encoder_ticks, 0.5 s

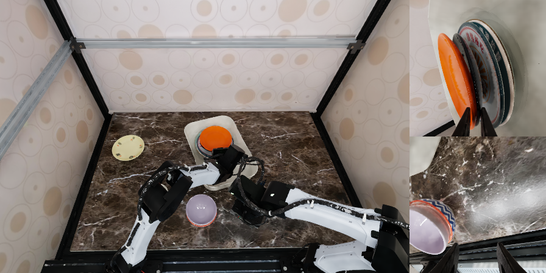R joints 58 78 55 -50 -1 88, 156 -61 112, 15 26 -95, -49 -82 -30, 44. L joints -46 125 82 -2 -41 57, 448 -9 75, 84 6 -53, -53 -4 -85, 13. Camera -116 67 894, 62 -2 -78, -2 -100 1
2713,2939,2679,1481,2040,3048,44,1522,3475,2984,2030,1582,2699,13

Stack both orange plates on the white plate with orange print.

2713,2939,2679,1481,2040,3048,45,1510,3461,2960,2019,1582,2683,38
